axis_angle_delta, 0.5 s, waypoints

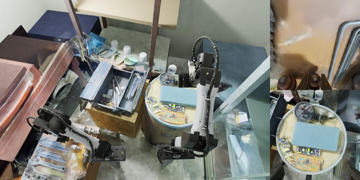R 280 -252 455, 50 -3 -87, -3 -100 1, 93. L 130 484 27, -5 -17 -98, 97 -24 0, 21. Camera -184 31 1135, 53 0 -85, -3 -100 -1

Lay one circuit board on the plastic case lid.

right position: 0.0 0.0 0.0
left position: 1.4 -1.7 9.0; rotation: -0.49 -0.83 -0.27 1.0; gripper: 3.1
